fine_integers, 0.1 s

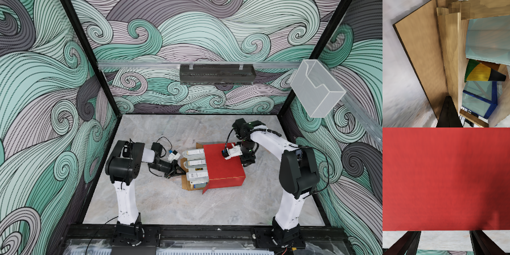R 336 -195 99, 1 -6 -100, 99 10 1, 69. L 296 115 12, -6 -86 -51, -2 -51 86, 0. Camera -122 68 884, 65 1 -76, 1 -100 0
33639,-19528,9868,20757,22942,-536,6910,29650,11536,1205,21108,-606,-480,0

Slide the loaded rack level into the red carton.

33638,-19528,9867,20757,22943,-536,7018,30166,10058,1218,21209,-644,-392,0
